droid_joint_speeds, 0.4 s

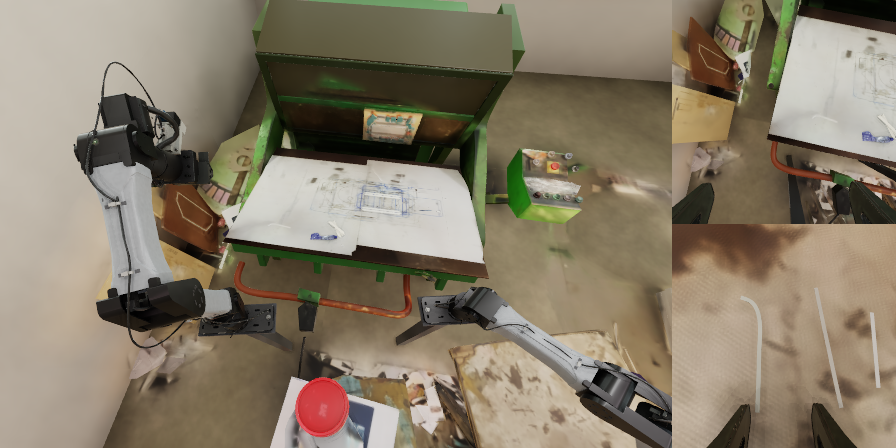R joints -138 165 119 -16 23 32, -483 -659 19, -58 1 -81, -6 100 5, 41. L joints 13 77 99 -84 6 11, 277 357 479, 48 0 -88, 1 -100 0, 92. Camera -149 30 1021, 46 -1 -89, -4 -100 -1

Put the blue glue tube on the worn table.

[0.20, -1.10, -1.51, 0.44, -0.14, -0.18, 0.54, 0.00, 0.00, 0.00, 0.00, 0.00, 0.00, 0.00]
